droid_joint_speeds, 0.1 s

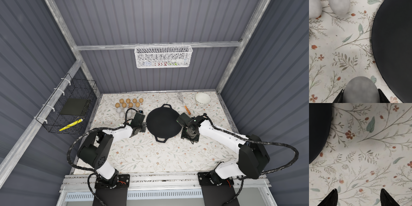R joints 37 83 58 -60 10 56, 223 -174 101, 18 -9 -98, -34 -94 2, 55. L joints -29 94 46 -8 -12 -15, 351 150 56, 58 -9 -81, -17 -98 -1, 41. Camera -132 45 890, 64 0 -77, -2 -100 -2

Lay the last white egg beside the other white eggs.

[0.00, 0.00, 0.00, 0.00, 0.00, 0.00, 0.40, 0.27, 0.32, 0.37, -0.03, 0.05, 0.02, 0.61]
